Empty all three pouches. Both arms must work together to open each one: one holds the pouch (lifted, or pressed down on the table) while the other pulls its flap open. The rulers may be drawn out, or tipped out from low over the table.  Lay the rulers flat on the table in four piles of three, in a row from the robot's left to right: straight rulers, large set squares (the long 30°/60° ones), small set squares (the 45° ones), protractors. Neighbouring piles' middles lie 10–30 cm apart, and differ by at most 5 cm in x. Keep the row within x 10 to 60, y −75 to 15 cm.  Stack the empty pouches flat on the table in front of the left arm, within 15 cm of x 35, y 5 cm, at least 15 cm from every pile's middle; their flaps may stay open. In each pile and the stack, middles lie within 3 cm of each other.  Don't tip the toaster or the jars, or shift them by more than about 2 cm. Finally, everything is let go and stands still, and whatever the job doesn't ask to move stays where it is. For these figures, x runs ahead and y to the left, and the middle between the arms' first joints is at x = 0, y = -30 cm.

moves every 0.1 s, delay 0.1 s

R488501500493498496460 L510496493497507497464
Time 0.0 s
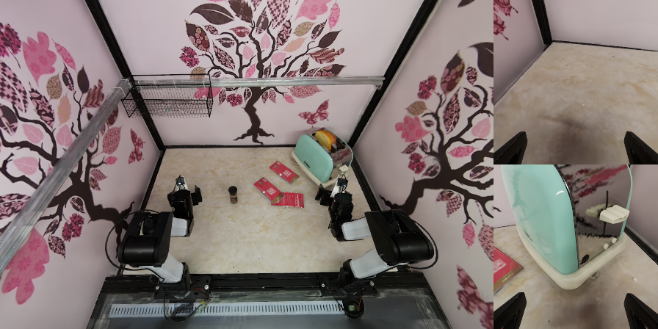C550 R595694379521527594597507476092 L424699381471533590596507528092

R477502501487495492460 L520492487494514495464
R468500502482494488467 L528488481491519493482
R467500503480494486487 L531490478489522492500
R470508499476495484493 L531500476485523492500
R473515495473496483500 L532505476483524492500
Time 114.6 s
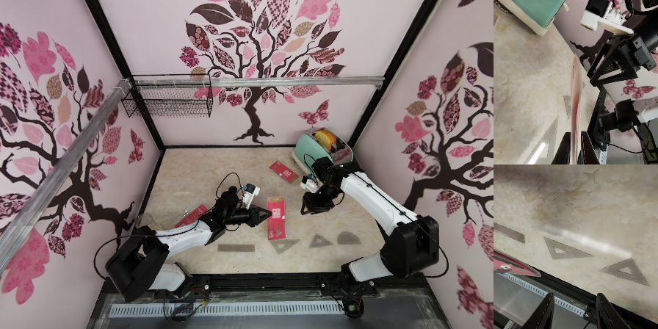C550 R555684340468595491593533518040 L520677337593528523536422449009

R494499498 L500501500444485486500
R488497497 L500501500465490491500
R477495495 L500501500482495495500
R468492494 L499501500491498497500
R463490495 L500501500496499498500
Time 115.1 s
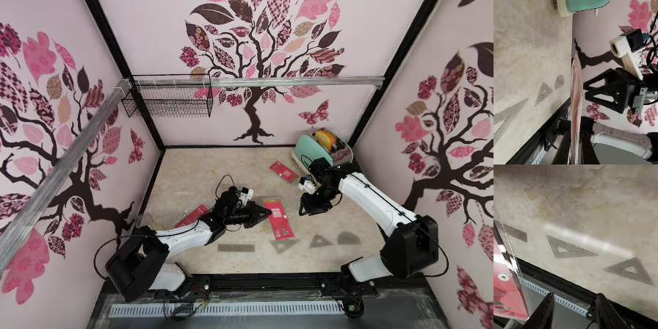C550 R552684339469594490593533518040 L520677338593529523529404502009

R465489498502503500500
R472491502502504500500
R477494504501505499500 L499502500
R480496505501504499500 L499504500
R481498505501503498500 L499505499
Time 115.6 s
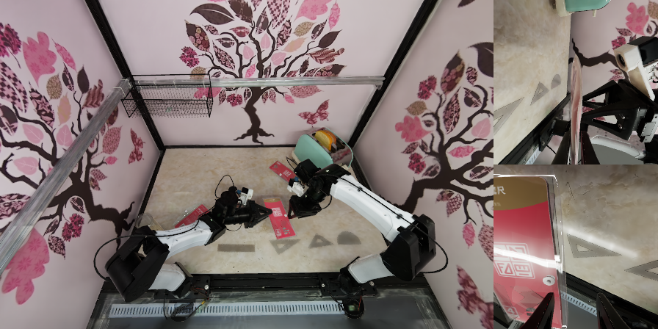C550 R540681335468594490592534519040 L520676338593527523527404506009

R484499504501503498500 L499506499
R488499506502503498500 L499506499
R491502507502503498500 L499504500
R492505508502502498500 L500502500
R493507507502502498500
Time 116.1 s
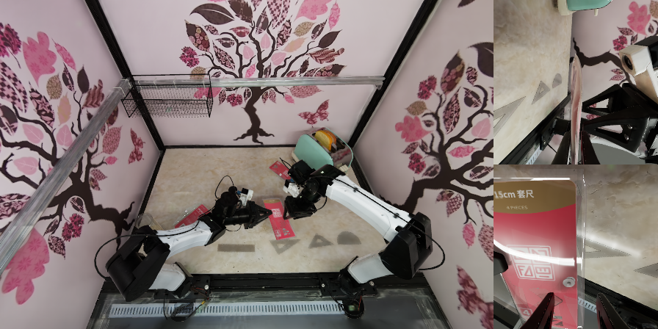C550 R536680334468594490593533518040 L520677338593528523527404506009

R494509506
R495511505
R496511504
R497509504
R497507504
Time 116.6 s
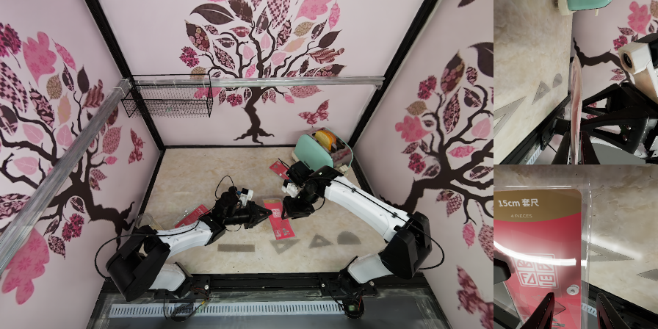C550 R534681335467594491592534518040 L520677338593528523527404506009

R498507504
R498507503500501497494
R499507503500500497494
R499506503500500498488
R500504503500500498488
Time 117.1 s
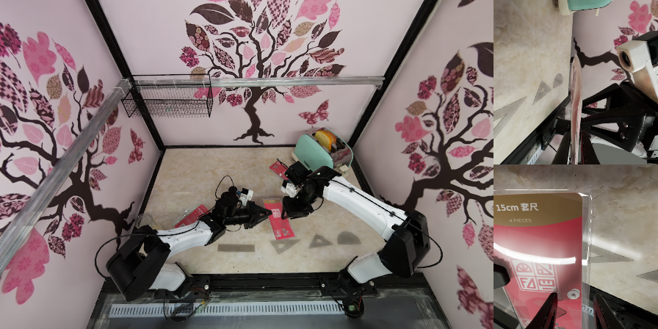C550 R534683335468594491593533517032 L520678338593528522528404506009

R500502502500500499488 L500497500
R500501501500500499488 L500496500
R499500500500500500488 L500495500
R500499500500500500489 L500495501
R499499500500500500494 L500496500
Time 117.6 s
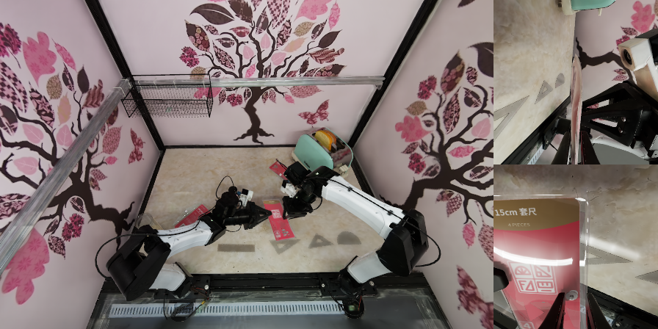C550 R534683335469595491593532517020 L520679338593529522529404507009

R499499500500500500494 L501496500
R500499500500500500494 L501496500
R500499500500500500504 L500496501
L500496501
L501496500
L501496500
L501496500
L500496501
L500496500
L500497500
L501497500
L501497500
L500497500
L500497501
L500497501
L501497500
L501497500
L500497500
L500497501
R500500500498500508500 L500499500501500497500
R500500500497501515500 L500500500501500495500
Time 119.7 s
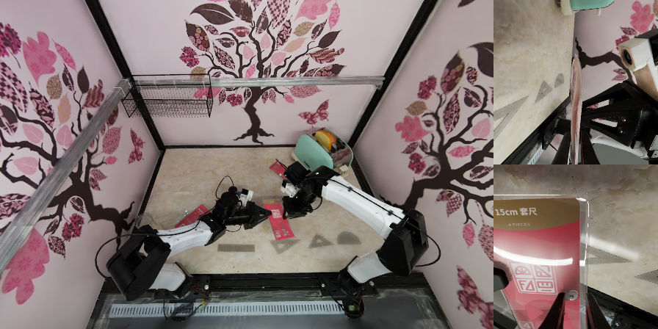C550 R534683335470595491593531518020 L520678338593529522528404507009

R500499499495500522500 L500501500502500493500
R500498500496500525500 L501500501503501492500
R501498501496500525500 L502500502504501491500
R500498502496500526500 L501501502504500491500
R499498502496500526500 L501500503504500491500
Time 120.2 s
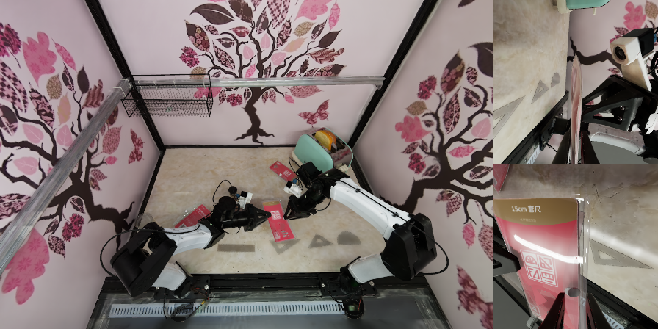C550 R534683335449585485584553515020 L519680337595523523522403507009

R499497501497501526500 L501499503504500490500
R499496502497501527500 L501498503504500490500
R498495502497501527500 L501497503505500490500
R498494502498500528500 L501496503505499490500
R497496502497500528500 L500498503504499490500
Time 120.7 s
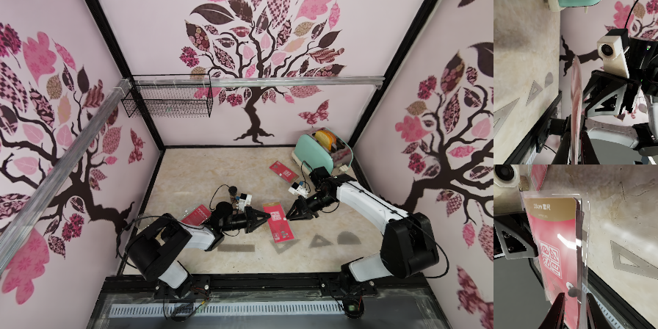C550 R535684335424562480562578508020 L519682337597513522512401504009

R498501502498499521524 L501497503503499492500
R499503501500499514524 L501495503503499494500
R501505500503499509515 L500496503502499497500
R504507498503499506500 L500509503
R507514499503499503500 L500511503497499502500
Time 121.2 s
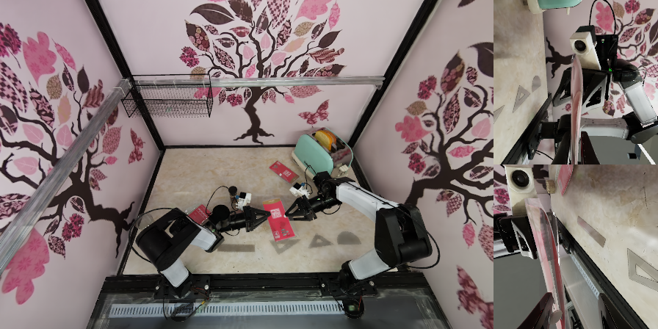C550 R534684336413545479545589504043 L519678337597502523502400499009

R509518499 L501512502497499503500
R511521499 L500510502497499502500
R511521498 L500507502
R512523498502500497500 L500505502
R513524498502500496500 L500502501
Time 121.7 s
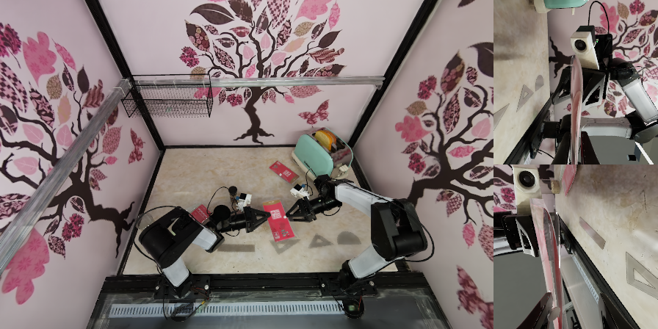C550 R535687337411541479541591505044 L519680338597504523503400501009

R519517499502500496500
R525510500502499496500 L499498501
R530496499504500496540
R533483499507500496540 L499502500
R529475496513502494529 L498494498500499499500
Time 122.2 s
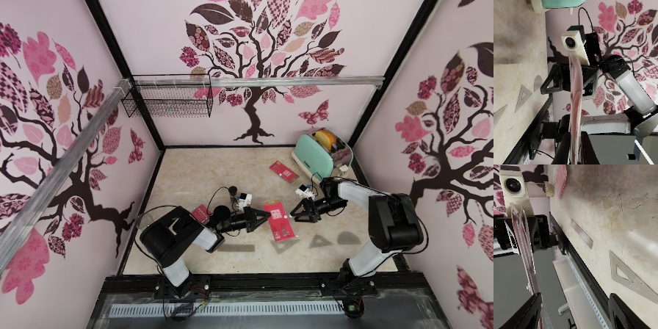C550 R543691340412543482543590505073 L520679337597502523502400500009

R521470490518502494509 L497486496500497496500
R514468487521503494500 L495474494500495492500
R511471488519504494500 L492467493500493489500
R510481489513505495500 L493470493500493490500
R510486492511505495500 L492468495500492489500
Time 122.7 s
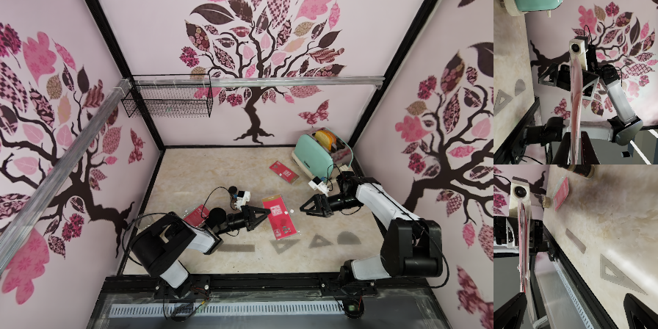C550 R550679340415552499550583525091 L518668335596490526491401494009

R510486493513506495500 L492468496500491489500
R510486494513506495500 L493472497499491490500
R510483494515506495500 L492470498499491490500
R510483496515507495500 L492471499499491489500
R510485497513506495500 L493474500499491491500
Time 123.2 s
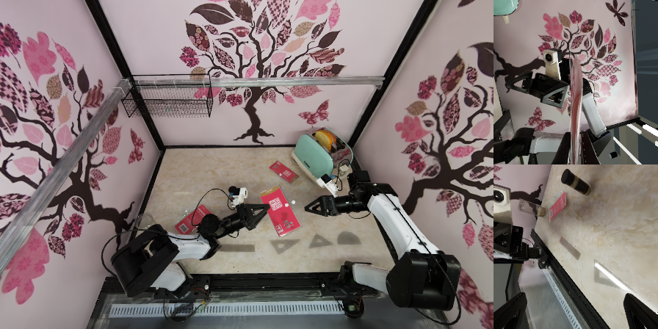C550 R554672339418556513556575534091 L516652332591472531475404487009

R511481496515508492500 L493468499500490489500
R513477497516510490500 L492459498502489487500
R516470498519512488500 L492450498504488485500
R517465500521513487500 L492445499506487484500
R518464501521513487500 L493455501505487487500
